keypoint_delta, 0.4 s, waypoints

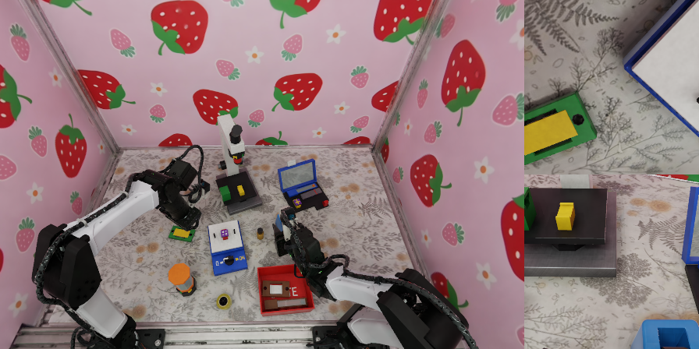R 55 770 438, -35 35 87, 92 -1 38, 41. L -229 760 444, 10 98 15, 82 0 -57, 42. Camera 884, 0 77 64, 100 1 0

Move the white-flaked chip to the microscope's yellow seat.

R332524446525499519539499504 L500500500496500502503500497
